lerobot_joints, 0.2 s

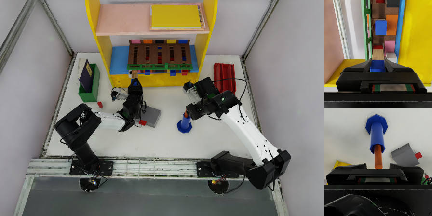R joints 31 66 69 -67 -2 -1, 217 -166 216, 36 26 -90, -54 84 3, 45. L joints -44 97 37 59 -47 -92, 381 100 200, 100 5 0, 0 0 -100, 24. Camera -198 -24 969, 49 -1 -87, 1 -100 1
{"right_j1.pos": 31.4, "right_j2.pos": 65.9, "right_j3.pos": 69.0, "right_j4.pos": -67.1, "right_j5.pos": -2.4, "right_j6.pos": -0.8, "right_grip.pos": 49, "left_j1.pos": -43.8, "left_j2.pos": 97.5, "left_j3.pos": 37.2, "left_j4.pos": 58.5, "left_j5.pos": -47.0, "left_j6.pos": -91.6, "left_grip.pos": 25}

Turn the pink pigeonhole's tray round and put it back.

{"right_j1.pos": 31.4, "right_j2.pos": 65.9, "right_j3.pos": 69.0, "right_j4.pos": -67.1, "right_j5.pos": -2.4, "right_j6.pos": -0.8, "right_grip.pos": 49, "left_j1.pos": -43.7, "left_j2.pos": 97.9, "left_j3.pos": 37.2, "left_j4.pos": 59.2, "left_j5.pos": -46.9, "left_j6.pos": -91.4, "left_grip.pos": 20}
